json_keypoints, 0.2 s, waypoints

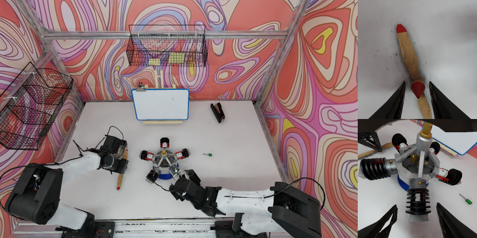R 194 -61 84, 69 39 -61, 61 -77 18, 74. L 277 225 24, 29 -8 -95, -25 -97 0, 43. Camera -124 -58 881, 64 0 -77, -1 -100 0
{"right": {"points": [111.7, -108.4, 157.0, 165.7, -24.7, 75.1, 222.8, -97.8, 92.4]}, "left": {"points": [242.4, 234.6, 138.4, 269.0, 194.7, 23.9, 285.0, 255.8, 23.8]}}

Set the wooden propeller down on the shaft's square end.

{"right": {"points": [102.8, -108.8, 175.4, 157.7, -24.9, 94.0, 214.8, -98.9, 111.9]}, "left": {"points": [242.6, 234.6, 132.8, 268.9, 194.0, 18.6, 285.3, 254.9, 18.1]}}
